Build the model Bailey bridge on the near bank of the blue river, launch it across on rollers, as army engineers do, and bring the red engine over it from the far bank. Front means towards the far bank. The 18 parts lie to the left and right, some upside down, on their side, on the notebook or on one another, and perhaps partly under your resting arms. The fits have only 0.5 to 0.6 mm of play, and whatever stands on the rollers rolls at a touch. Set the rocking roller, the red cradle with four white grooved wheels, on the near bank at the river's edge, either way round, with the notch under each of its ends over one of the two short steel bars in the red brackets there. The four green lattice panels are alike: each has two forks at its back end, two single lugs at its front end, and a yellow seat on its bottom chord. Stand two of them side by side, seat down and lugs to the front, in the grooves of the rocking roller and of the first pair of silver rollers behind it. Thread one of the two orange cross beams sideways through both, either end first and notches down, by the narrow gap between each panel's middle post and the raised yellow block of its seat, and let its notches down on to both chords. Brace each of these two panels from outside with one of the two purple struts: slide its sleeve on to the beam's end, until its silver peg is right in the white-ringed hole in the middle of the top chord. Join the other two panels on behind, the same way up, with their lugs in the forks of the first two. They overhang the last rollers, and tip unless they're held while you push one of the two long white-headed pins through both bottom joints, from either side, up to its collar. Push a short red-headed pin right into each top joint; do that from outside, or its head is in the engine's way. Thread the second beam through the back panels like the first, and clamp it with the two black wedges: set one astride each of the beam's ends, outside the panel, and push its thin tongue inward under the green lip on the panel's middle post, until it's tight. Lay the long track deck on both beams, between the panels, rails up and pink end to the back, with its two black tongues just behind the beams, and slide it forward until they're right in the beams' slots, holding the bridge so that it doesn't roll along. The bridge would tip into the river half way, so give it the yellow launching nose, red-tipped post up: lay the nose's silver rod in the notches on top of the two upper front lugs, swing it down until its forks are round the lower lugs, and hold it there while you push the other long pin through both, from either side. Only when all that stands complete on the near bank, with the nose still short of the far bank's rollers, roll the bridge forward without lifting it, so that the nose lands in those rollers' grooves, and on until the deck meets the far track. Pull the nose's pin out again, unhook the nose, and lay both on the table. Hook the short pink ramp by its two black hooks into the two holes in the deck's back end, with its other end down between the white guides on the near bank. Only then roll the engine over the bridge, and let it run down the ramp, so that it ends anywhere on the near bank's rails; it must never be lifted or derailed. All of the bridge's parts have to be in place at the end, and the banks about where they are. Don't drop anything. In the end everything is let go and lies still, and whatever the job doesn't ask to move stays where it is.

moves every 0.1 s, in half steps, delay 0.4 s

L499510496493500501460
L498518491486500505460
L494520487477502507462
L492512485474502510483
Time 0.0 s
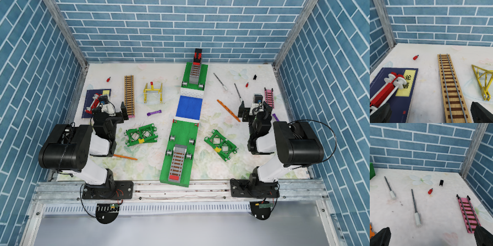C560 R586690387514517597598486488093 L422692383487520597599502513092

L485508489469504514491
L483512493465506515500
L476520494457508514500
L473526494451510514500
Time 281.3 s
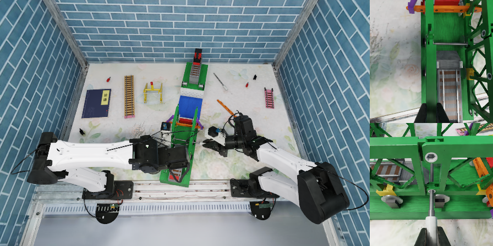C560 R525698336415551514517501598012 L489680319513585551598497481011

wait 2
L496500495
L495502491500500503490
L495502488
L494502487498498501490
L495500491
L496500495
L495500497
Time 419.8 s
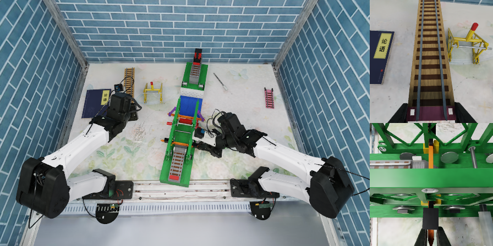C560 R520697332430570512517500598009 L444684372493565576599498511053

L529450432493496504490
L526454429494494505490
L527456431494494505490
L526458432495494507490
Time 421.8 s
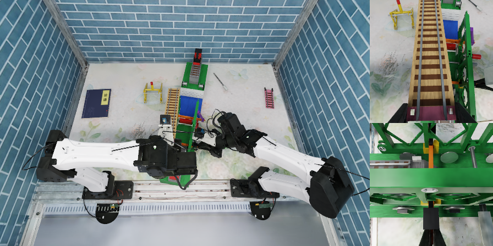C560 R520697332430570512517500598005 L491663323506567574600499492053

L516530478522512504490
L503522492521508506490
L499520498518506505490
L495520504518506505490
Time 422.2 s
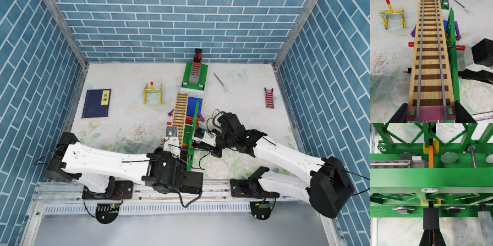C560 R520697332430570512517500598005 L497665316512563577599496487053

L490516506518504508490
L490514506515504508490
L489510509512502508490
L487512509512502508490
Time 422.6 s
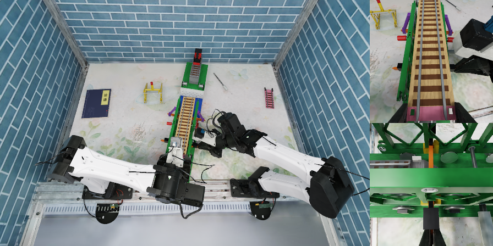C560 R520697332430570512517500598005 L500670313516559579598496483053

L485512508512502511490
L485512508512502511490
L484512509512502511490
L482512510512502514490
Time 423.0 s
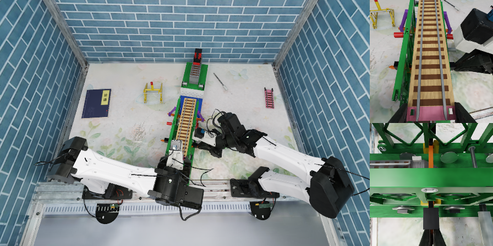C560 R520697332430570512517500598005 L501674312518557580598495482053

L482510510512502514490
L484504509512502514490
L482500510512502514490
L482498510512502514490
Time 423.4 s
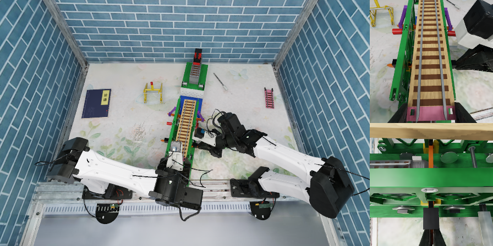C560 R520697332430570512517500598005 L500676312518557580598495482053

L482498510512502514490
L481498509512502514490
L482498507512502514490
L487496506509502511490
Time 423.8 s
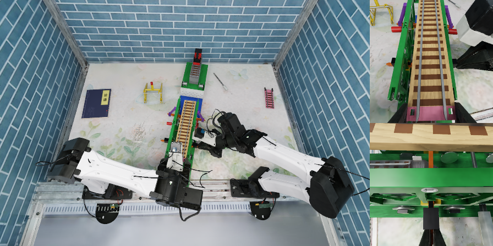C560 R520697332430570512517500598005 L501677312518557580598495482053

L490498504505500506490
L494498502
hold
hold
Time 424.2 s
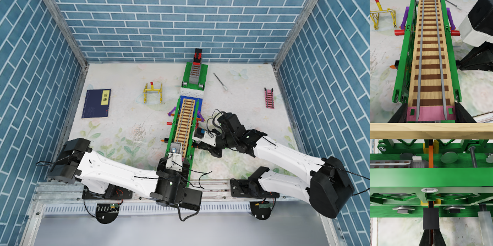C560 R520697332430570512517500598005 L499677313517555582598499481053

hold
hold
L503504497
L504506499
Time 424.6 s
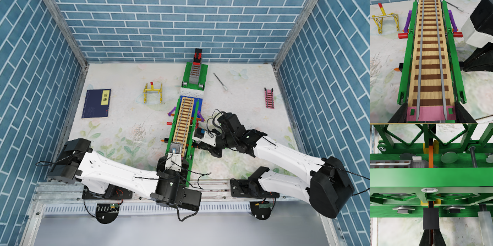C560 R520697332430570512517500598005 L498677314515553583598502481053

L504514499
L504518499
L506524498
L509524498
L509524498498500494490
L509524498496500493490
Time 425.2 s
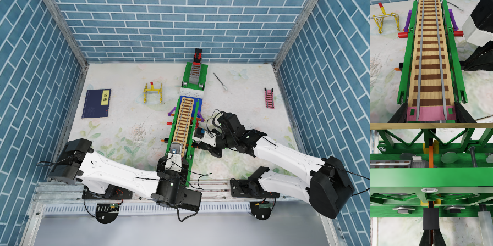C560 R520697332430570512517501599005 L498678314515553583598503481053

L509524498496500493490
L510524496498500494490
L510526496498500494490
L509528498
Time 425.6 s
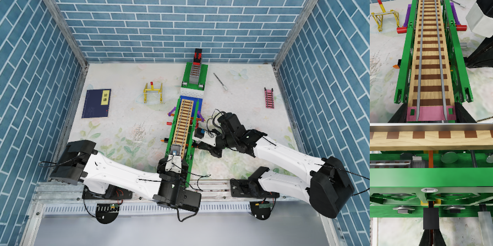C560 R520697332430570512517501599005 L498682314514553584598504481053

L508530501498500494490
L508528501498500494490
L511522501498500494490
L511518501498498494490
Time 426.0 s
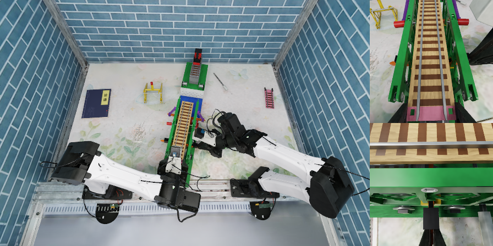C560 R520697332430570512517501599005 L498685314514553583598503481053

L508518501
L507518502
L504518502
L506518500
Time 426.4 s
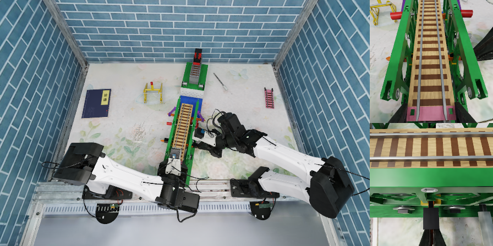C560 R520697332430570512517501599005 L498689314515553583598502481053

L504514502
L504512502499500498490
L504508502
L506506500
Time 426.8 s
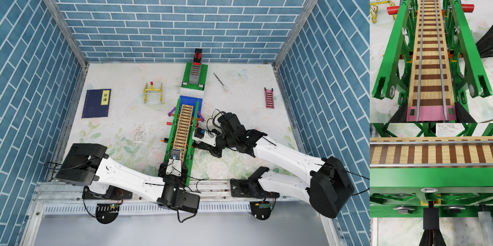C560 R520697332430570512517501599005 L498692314515553583598502481053

L504504502
L504504502
L504502502
L504502502
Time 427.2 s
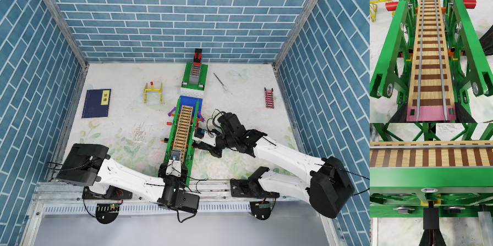C560 R520697332430570512517501599005 L498693314515553583598502481053

L503502500
hold
hold
hold
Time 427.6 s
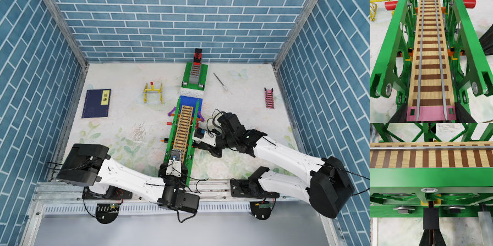C560 R520697332430570512517501599005 L498693314515553583598502481053

hold
hold
L501504502
L501504502
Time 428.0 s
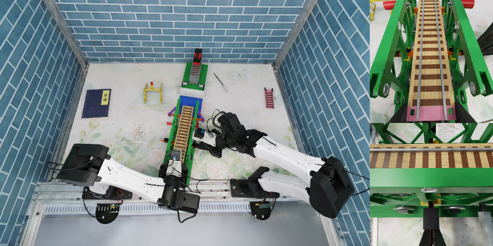C560 R520697332430570512517501599005 L498693314516553583598501481053

L503506503
L500506503
L500506503
L498506504
L500504503
hold
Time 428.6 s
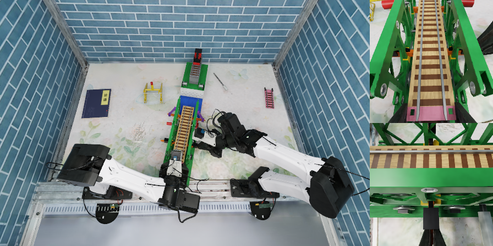C560 R520697332430570512517501599005 L499694314515553583598502481053

hold
hold
L500500500499498498514
L500500500499498498507
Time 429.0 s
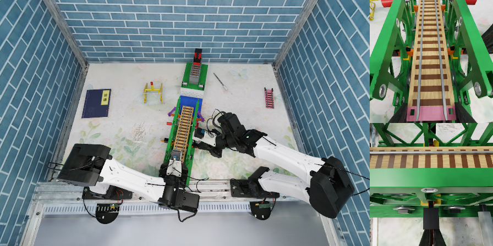C560 R520697332430570512517501599005 L498695314515553583598502481053

L500500500499498498506
hold
hold
hold
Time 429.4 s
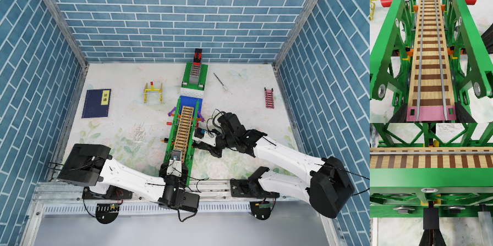C560 R520697332430570512517501599005 L498695314515553583598502481057

hold
L498500491
L494502484500500503500
L494502478
L497500476
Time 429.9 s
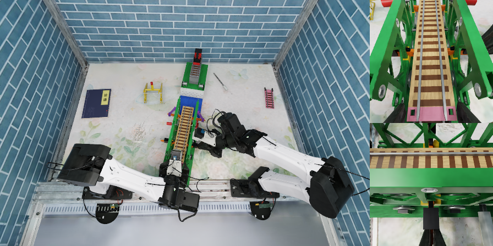C560 R520697332430570512517501599005 L498695314515553583598502481059

L499498480
L500498482
L501500480499502498500
L501500480
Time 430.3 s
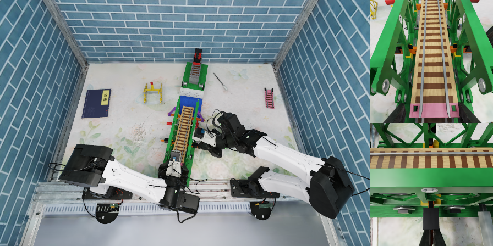C560 R520697332430570512517501599005 L498696313514553584598503482059

L502500485
L502498490
L501498492497502500482
L501500492498502501482
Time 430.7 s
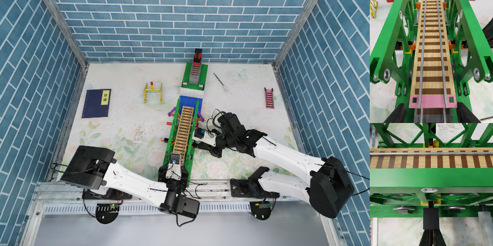C560 R520697332430570512517501599005 L498696311514553584598502482059

L501500492498502501490
L502500493498502501491
L499500496
hold
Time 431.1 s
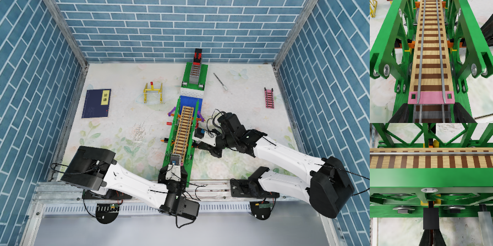C560 R520697332430570512517501599005 L498696311515553584598501482052

hold
L500500500
hold
hold
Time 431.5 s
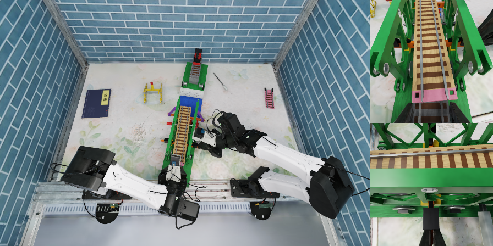C560 R520697332430570512517501599005 L498695310515553584598502481042

hold
L500498500500500500526
L500498500502500499526
L501498502502500499514
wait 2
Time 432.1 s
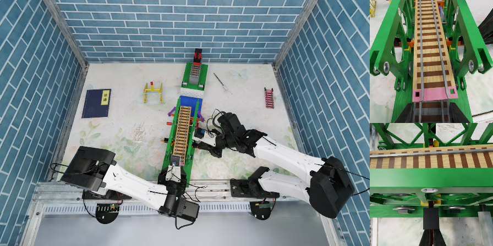C560 R520697332430570512517500598005 L498695310515553583598502481048

hold
L500498503500498500500
L498498504501496502500
L501498504500492500500
L503500503500490500500
L505502506500490500500
L508504512500492500500
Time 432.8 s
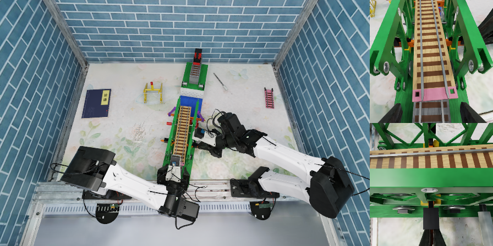C560 R520697332430570512517500598005 L498695310515553583598502481068

L505504517500494500500
L501506520
L501506520
L503508519
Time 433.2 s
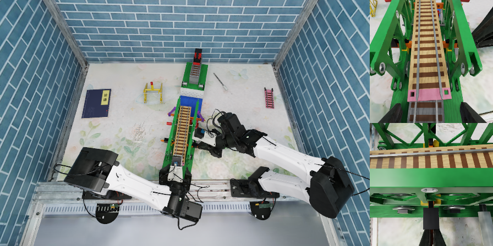C560 R520697332430570512517500598005 L500694309514553584599501484068

L499506517
L496506514
L495504510
L495500507
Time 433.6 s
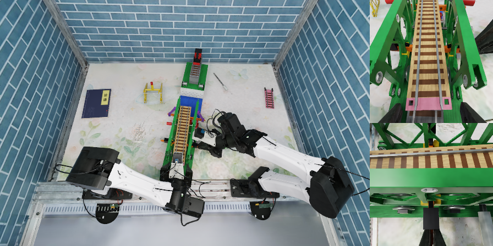C560 R520697332430570512517500598005 L500694312512553584599500486068

L495500507
L494500505
L497498505
L500496503
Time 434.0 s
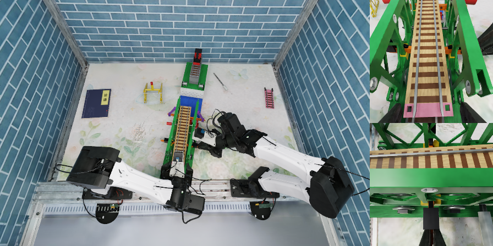C560 R520697332430570512517500598005 L500695313511553584599501486068

hold
hold
hold
hold
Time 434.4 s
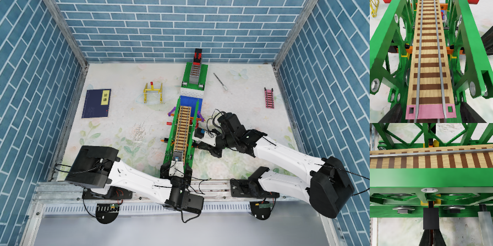C560 R520697332430570512517500598005 L500696314511553584599501486068

L498498501501498502460
L498498501501498502460
L500498500501498502460
L498498501501500502460
L498498501501500502460
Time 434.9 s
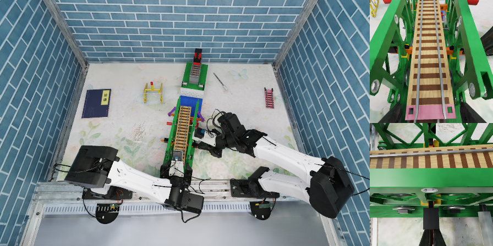C560 R520697332430570512517500598005 L500695314512553584599501486060

hold
hold
hold
hold
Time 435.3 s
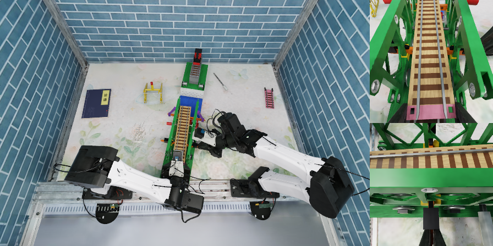C560 R520697332430570512517500598005 L500695314511553584599501486053

L500500500
L502500499
L502500499500502500490
L500500500
L499500498500504500490
L499500498500506500490
L499500498500508500490
L497500497500508500490
L500500497500508497490
L503500497500508497490
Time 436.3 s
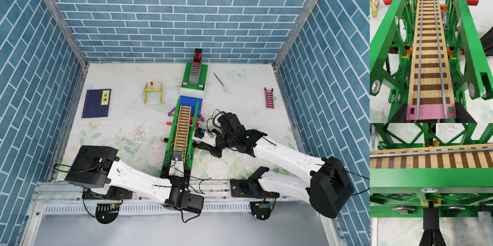C560 R520697332430570512517500598005 L500695314511553584599501486053

L503500497499508496490
L505498496499508496490
L505498496499506496490
L505500496499506496490
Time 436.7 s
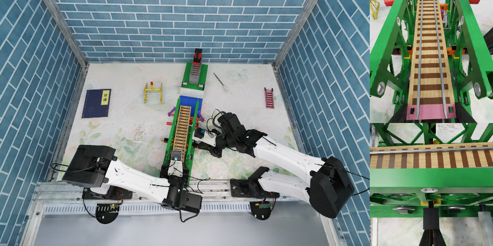C560 R520697332430570512517500598005 L498695314512553584599504484053

L505502496499504496490
L505502496499504496490
L506500495500504494490
L507500496500504494490
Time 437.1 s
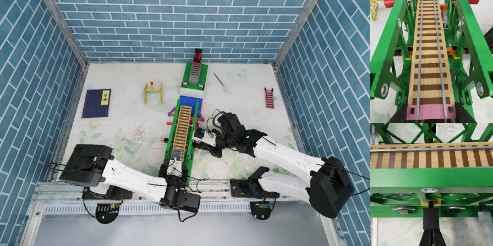C560 R520697332430570512517500598005 L498695314513554583598504482053

L506500498
L506498498
L504498499
hold
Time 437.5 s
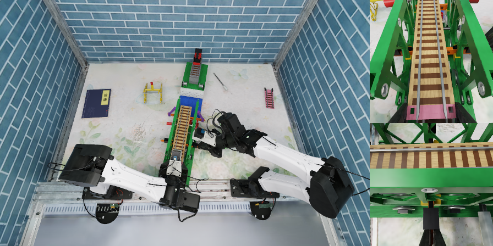C560 R520697332430570512517500598005 L498695314513554583598504482053

hold
hold
hold
hold
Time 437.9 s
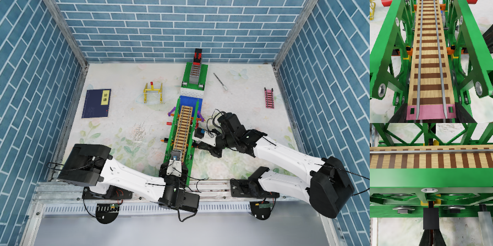C560 R520697332430570512517500598005 L498695314515553583598502481053

hold
hold
L499500498
hold
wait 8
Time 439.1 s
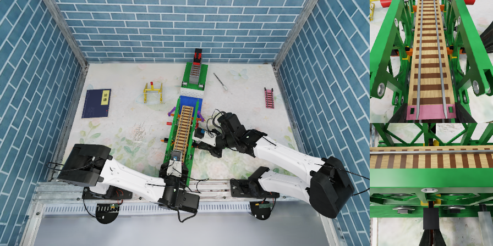C560 R520697332430570512517500598005 L498695314516553583598502480053

hold
L502502499
hold
hold
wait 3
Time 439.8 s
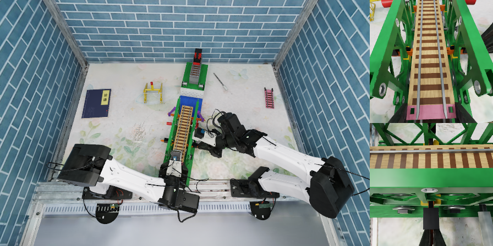C560 R520697332430570512517500598005 L498695314515553583598502481053

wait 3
L501500502500500500514
L500502500500500500507
L500502500500500500506
hold
L502504499
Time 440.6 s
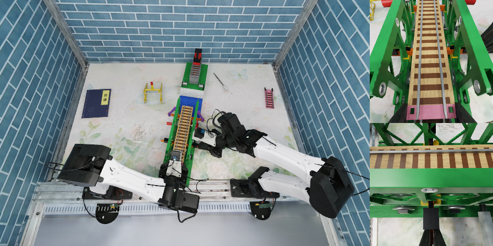C560 R520697332430570512517500598005 L498695314515553583598502481053

L500504497
L500504497
L496504493
L492506488497500503500
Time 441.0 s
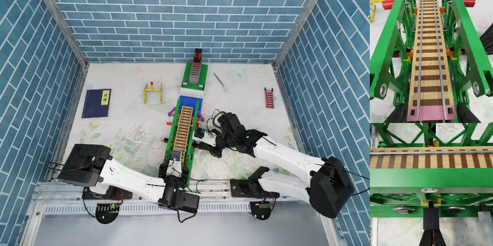C560 R520697332430570512517500599005 L498694314516552584598502480060

L491506481
L490506479
L494506484
L495504486
L495504486
L495504486496498501500
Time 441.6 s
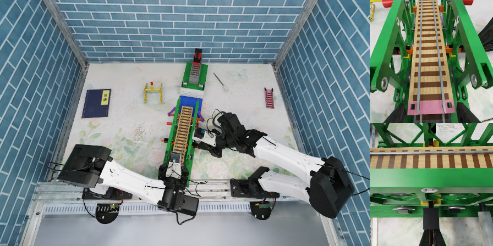C560 R520697332430570512517501599005 L498695312516552584598502480060

L495506488
L493506495
L495506497
L495506497
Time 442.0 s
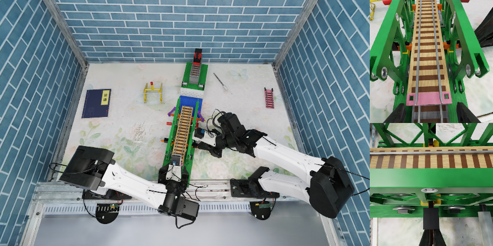C560 R520697332430570512517501599005 L498695310517552584598502479060

L495506497
L495506497
L496504498497500503482
L499502498498500501482
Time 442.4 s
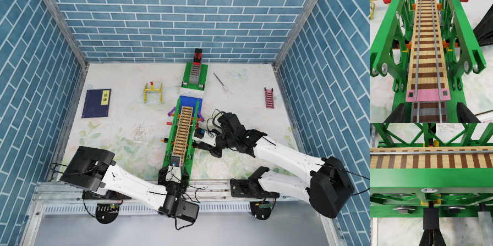C560 R520697332430570512517501599005 L498695309517552584598501480060

L500502500498500501490
hold
hold
hold
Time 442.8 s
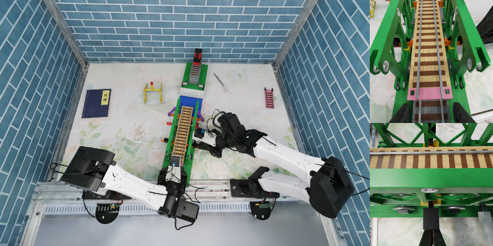C560 R520697332430570512517501599005 L498695309516553583598502480047

L503500503
L504500507502500499500
L502500509
L501500507
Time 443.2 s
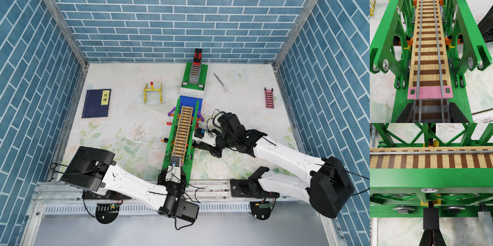C560 R520697332430570512517501599005 L498696309516554583598502480042

L501500507
L498500507
L498500507
L498500507
L497500505
